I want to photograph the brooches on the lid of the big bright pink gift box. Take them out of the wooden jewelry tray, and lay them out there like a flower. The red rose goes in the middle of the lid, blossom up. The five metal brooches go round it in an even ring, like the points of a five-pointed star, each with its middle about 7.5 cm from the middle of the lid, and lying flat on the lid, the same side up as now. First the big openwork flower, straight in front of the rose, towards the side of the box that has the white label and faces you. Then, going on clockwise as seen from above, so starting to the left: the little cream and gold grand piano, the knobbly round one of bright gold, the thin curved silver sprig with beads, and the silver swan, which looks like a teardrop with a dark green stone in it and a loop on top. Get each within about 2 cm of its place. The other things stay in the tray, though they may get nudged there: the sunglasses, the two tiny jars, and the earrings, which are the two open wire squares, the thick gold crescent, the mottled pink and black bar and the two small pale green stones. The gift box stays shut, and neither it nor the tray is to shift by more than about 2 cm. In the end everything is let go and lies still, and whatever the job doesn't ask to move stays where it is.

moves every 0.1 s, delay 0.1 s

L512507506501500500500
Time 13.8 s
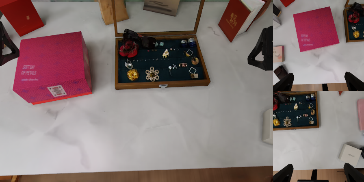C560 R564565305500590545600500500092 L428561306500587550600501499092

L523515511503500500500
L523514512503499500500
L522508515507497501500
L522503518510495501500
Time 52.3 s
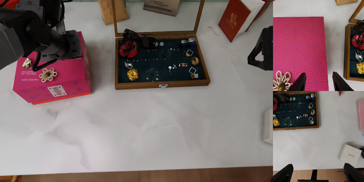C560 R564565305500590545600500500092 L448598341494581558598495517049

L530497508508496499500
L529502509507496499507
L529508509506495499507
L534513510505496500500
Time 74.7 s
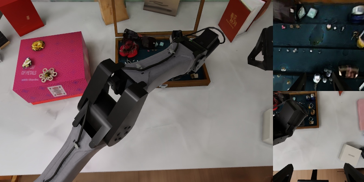C560 R564565305500590545600500500092 L531632352494581558600502508047

L503502501
L503501501
L503501501
L503501501
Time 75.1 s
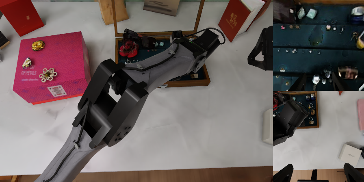C560 R564565305500590545600500500092 L531633353494581559600502509047

L503501500
L502501500
hold
L502501499
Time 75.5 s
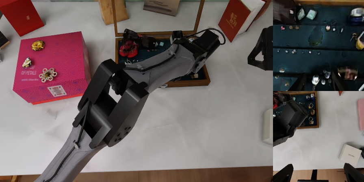C560 R564565305500590545600500500092 L531633353494580560600501509047

L503501499
L503501499
L503501499
L503501499
L502500499499501499495
L502500499499501499495
L502500499499501499495
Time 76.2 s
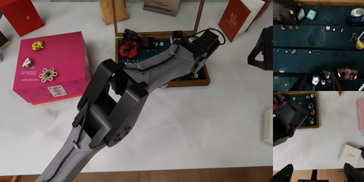C560 R564565305500590545600500500092 L531633353494580560600501509044

L502500499499501499495
L502500499499501499495
L501500499499501500495
L499500499499500501495
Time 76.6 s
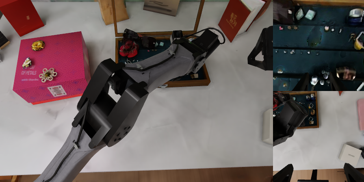C560 R564565305500590545600500500092 L532633353495580560600499508038

L498500499499500501495
L498500499500500501495
L498500498500500502495
L498500498500500502495
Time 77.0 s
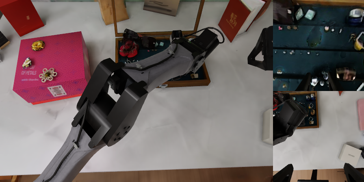C560 R564565305500590545600500500092 L532633353496580559600499508031

L499500498500500502495
L499500498500500501495
L499500498500500501495
L499500498500500501495
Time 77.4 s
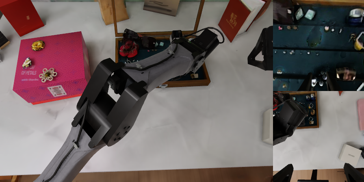C560 R564565305500590545600500500092 L532633353496580559600499508026

L499500498500500501495
L499500498500500501508
hold
hold
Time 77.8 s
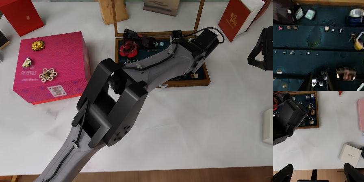C560 R564565305500590545600500500092 L532633353496580559600499508026

hold
hold
hold
L505487504502500498500
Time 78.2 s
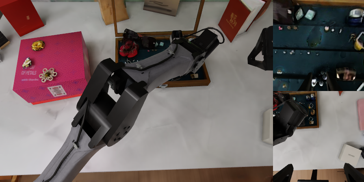C560 R564565305500590545600500500092 L532633353496580560600499508026

L511475510505500495500
L510458510505500495500
L509444510505500495500
L493432513504500495500
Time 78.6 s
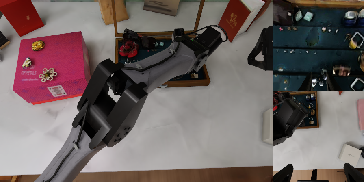C560 R564565305500590545600500500092 L533628353497580560600498507026

L476430513501499497500
L461443512
L452445516
L447448519503499497500
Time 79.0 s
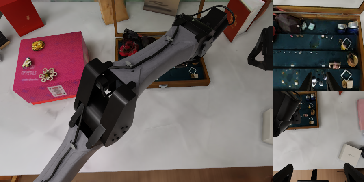C560 R564565305500590545600500500092 L528615353498582557600498507026

L463458518505500496500
L468465519506501495500
L468471518506502496500
L463470520506502495500
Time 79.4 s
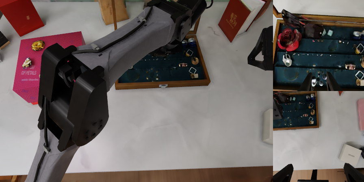C560 R564565305500590545600500500092 L514610353496585553600500508026

L471465524508501494500
L468461527510500493500
L467461526511501493500
L462464523510502494500
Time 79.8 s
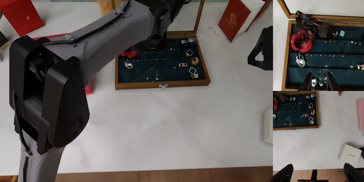C560 R564565305500590545600500500092 L504608355496586551600499509026

L470464523510502494500
L469463525511501495500
L468463525511502495500
L462464523511502496500
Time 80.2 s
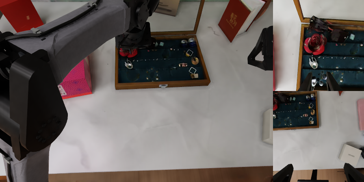C560 R564565305500590545600500500092 L492605356498586551600498508026

L468465523511501496500
L466464524511501496500
L466465524511502496500
L460467522511503497500
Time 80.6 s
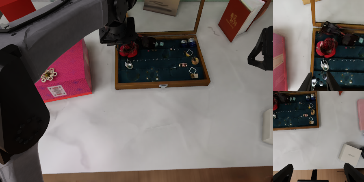C560 R564565305500590545600500500092 L482603358498586551600497509026

L465468521511502497500
L464467522511502498500
L465468523510503498500
L459469523509503499500
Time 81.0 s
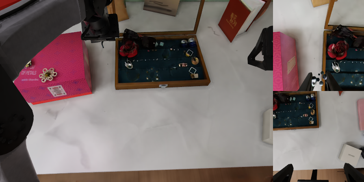C560 R564565305500590545600500500092 L469601360499587550600496508026

L464470521509502499500
L462470520509502500500
L462471519508503500500
L457471519507503500500
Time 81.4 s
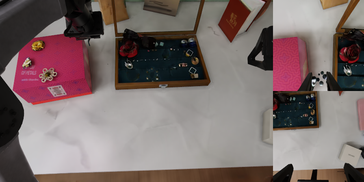C560 R564565305500590545600500500092 L458601362499587549600497508026

L462471519508502500500
L461476519507502501500
L462484518504503501500
L457488519503503501500
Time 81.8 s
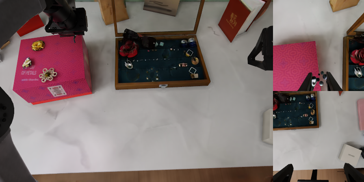C560 R564565305500590545600500500092 L447599363498588548600498509026

L463491520503502501500
L468507517500502502500
L477517515497503501500
L480519515497503501500
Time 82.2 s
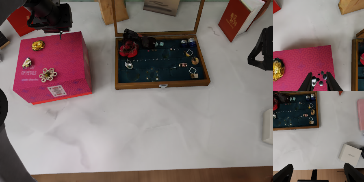C560 R564565305500590545600500500092 L437600365497589546600499508026

L482514516
L482510515501501500500
L485507515502501500500
L488508515501501500500
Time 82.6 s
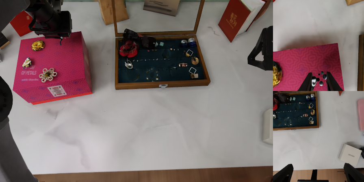C560 R564565305500590545600500500092 L434605365498591541600499507026

L490508515
L489507515
L489502515503500500500
L489503515
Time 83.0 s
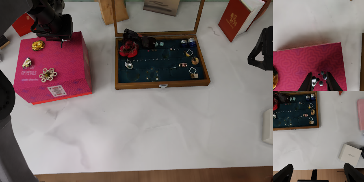C560 R564565305500590545600500500092 L435608365498592539600499507026

L489506515502500500500
L489506515
L489504515
L489500515504500500500
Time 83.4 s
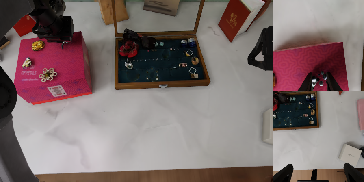C560 R564565305500590545600500500092 L435610365498593537600499507026

L489497515504500500500
L489497515504500500500
L490498513504500500500
L494499509
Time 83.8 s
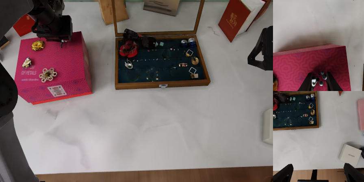C560 R564565305500590545600500500092 L432610367498592538600499507026

L499498507
L501497507
L501497506
L501498504
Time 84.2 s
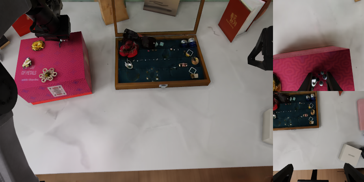C560 R564565305500590545600500500092 L431610368498592539600499507026

L501499502
hold
hold
hold
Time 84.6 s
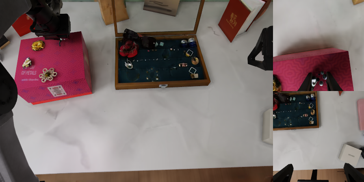C560 R564565305500590545600500500092 L431610369498591540600499506026

hold
L501500499500500500518
L501500499500500500518
L500500499500500500511
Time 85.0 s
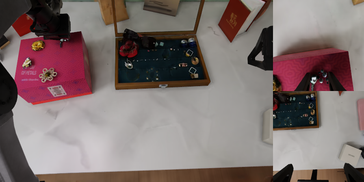C560 R564565305500590545600500500092 L431610369498591541600499506038

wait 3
L500491504502500500500
L500482509505500500500
L504466509507499500500
L507455505508498500500
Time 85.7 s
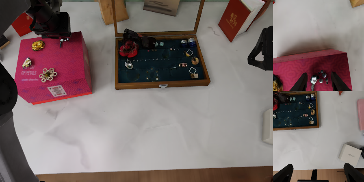C560 R564565305500590545600500500092 L431608370498590543600499506044

L520461496507496500500
L533470487505493499500
L542472482506491498500
L541476482508489498500
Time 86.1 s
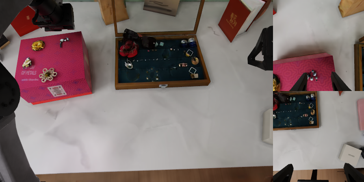C560 R564565305500590545600500500092 L439602371499588547600497506044

L536480485510487498500
L531486489511486498500
L519485494510487499500
L519487496511487498500
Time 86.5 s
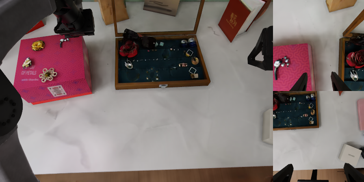C560 R564565305500590545600500500092 L456604365499587549599495512044

L522487496512487497500
L528490492513486497500
L522485495512488498500
L523485497512488497500
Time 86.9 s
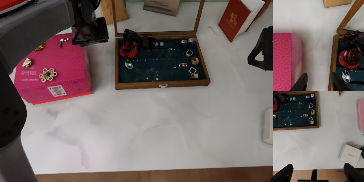C560 R564565305500590545600500500092 L464608362497586551598493517044

L522486498511487497500
L525492495510486496500
L518491495509488497500
L520497494506488498500
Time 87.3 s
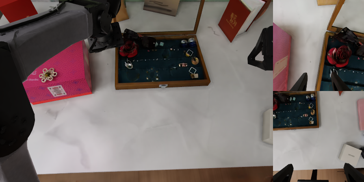C560 R564565305500590545600500500092 L476610360497583556597488523044

L519502494504487499500
L523508494502486499500
L517509496501488500500
L513517497499489502500
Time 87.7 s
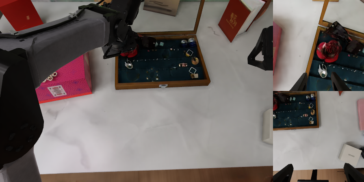C560 R564565305500590545600500500092 L484612358496582557595485528044

L505519497498488503500
L503519498497489504500
L499516497497490504500
L498514496497492505500
